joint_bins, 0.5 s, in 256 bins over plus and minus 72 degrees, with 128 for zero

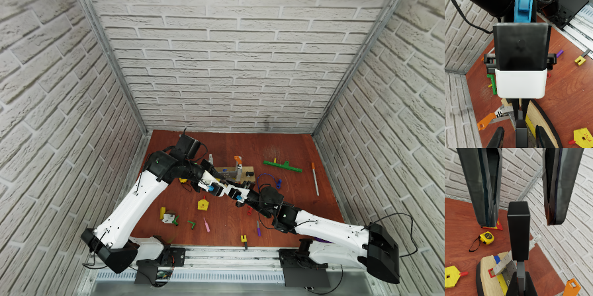R joints 59 66 37 22 8 -36, 224 23 269, 62 78 -12, 68 -44 59, 5. L joints -32 77 92 -71 38 92, 196 59 331, 4 -76 -65, -68 46 -57, 31. Camera -107 56 915, 62 -1 -79, 1 -100 2

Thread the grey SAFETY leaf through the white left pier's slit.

128 128 128 128 128 128 0 127 128 127 130 127 127 84
